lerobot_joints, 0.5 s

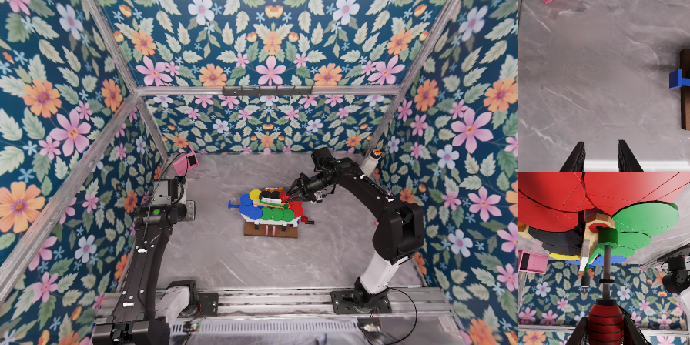R joints 19 101 89 -58 -48 114, 327 -62 200, -5 77 -64, -100 -7 0, 28. L joints 5 58 60 -56 3 3, 268 316 212, 57 1 -82, 1 -100 0, 28. Camera -119 62 883, 64 -1 -77, -1 -100 0
{"right_j1.pos": 18.7, "right_j2.pos": 101.5, "right_j3.pos": 89.4, "right_j4.pos": -58.4, "right_j5.pos": -47.8, "right_j6.pos": 113.5, "right_grip.pos": 29, "left_j1.pos": 4.6, "left_j2.pos": 58.3, "left_j3.pos": 60.3, "left_j4.pos": -56.1, "left_j5.pos": 2.9, "left_j6.pos": 2.6, "left_grip.pos": 30}

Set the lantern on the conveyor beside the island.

{"right_j1.pos": 17.6, "right_j2.pos": 103.2, "right_j3.pos": 91.2, "right_j4.pos": -59.8, "right_j5.pos": -48.1, "right_j6.pos": 112.1, "right_grip.pos": 22, "left_j1.pos": 4.6, "left_j2.pos": 58.3, "left_j3.pos": 60.3, "left_j4.pos": -56.1, "left_j5.pos": 2.9, "left_j6.pos": 2.6, "left_grip.pos": 30}
